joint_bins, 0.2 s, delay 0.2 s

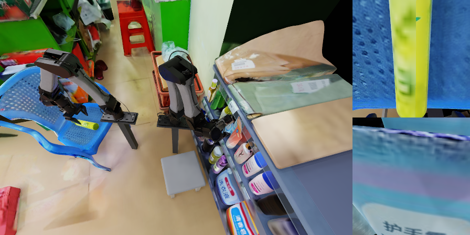R joints -130 81 14 20 -54 -42, -51 -449 48, 36 -83 -43, -92 -40 0, 54. L joints 90 110 57 -50 -2 13, -13 415 -35, -5 -25 -97, 97 -22 1, 66. Camera -498 -226 786, 56 6 -83, 10 -99 0

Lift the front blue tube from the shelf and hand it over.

128 128 128 128 128 128 151 128 128 128 128 128 127 185
